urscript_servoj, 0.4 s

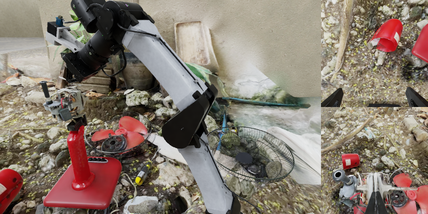R joints 31 119 160 -79 -13 -10, 397 -21 419, 54 58 -61, 73 -68 0, 3. L joints 14 77 96 -84 5 12, 273 352 310, 43 1 -90, 0 -100 -1, 95. Camera -107 -39 571, 77 -41 -49, -47 -88 0
servoj([0.5426, 2.0836, 2.8011, -1.3869, -0.2190, -0.1781]) # right
rq_move(247) # right
servoj([0.2405, 1.3484, 1.6788, -1.4625, 0.0932, 0.2163]) # left
rq_move(0) # left

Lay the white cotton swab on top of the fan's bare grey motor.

servoj([0.5449, 2.0292, 2.6274, -1.2978, -0.2170, -0.1767]) # right
rq_move(255) # right
